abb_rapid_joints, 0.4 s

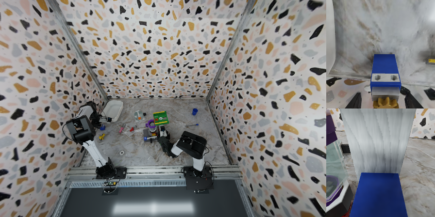R joints 58 106 27 58 44 15, 300 -48 80, 95 19 -25, 20 -98 1, 41. L joints 25 121 97 -63 -9 105, 365 503 64, -1 15 -99, -98 -17 -2, 55. Camera -138 -48 898, 64 -2 -77, -1 -100 1
T_ROB_R: MoveAbsJ [58.1,106.3,27.1,58.0,44.4,15.0], vmax, fine, tool0;
T_ROB_R: g_MoveTo 40.8;
T_ROB_L: MoveAbsJ [25.3,121.0,96.6,-63.0,-9.0,105.2], vmax, fine, tool0;
T_ROB_L: g_MoveTo 55.2;

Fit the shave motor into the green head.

T_ROB_R: g_MoveTo 41.6;
T_ROB_L: MoveAbsJ [25.6,121.6,93.7,-60.1,-7.5,106.5], vmax, fine, tool0;
T_ROB_L: g_MoveTo 53.6;
